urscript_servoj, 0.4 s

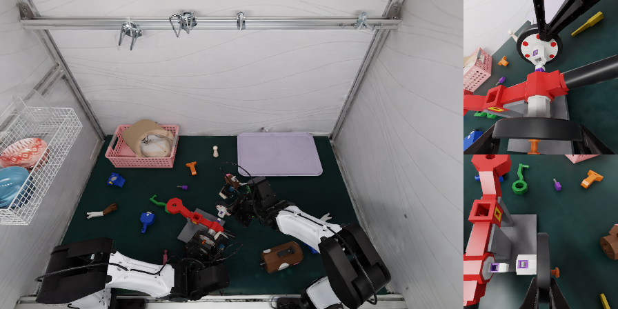R joints 34 85 43 -4 -22 -25, 294 -61 107, 35 66 -66, 89 -46 1, 12. L joints -80 96 39 1 -61 -15, 190 18 86, 90 -13 -41, -36 -76 -55, 76. Camera -125 -61 900, 65 -1 -76, -1 -100 0
servoj([0.5874, 1.4802, 0.7535, -0.0765, -0.3869, -0.4415]) # right
rq_move(222) # right
servoj([-1.4028, 1.6739, 0.6803, 0.0121, -1.0715, -0.2579]) # left
rq_move(42) # left

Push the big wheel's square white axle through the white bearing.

servoj([0.6049, 1.4585, 0.7352, -0.0818, -0.3738, -0.4275]) # right
rq_move(255) # right
rq_move(158) # left
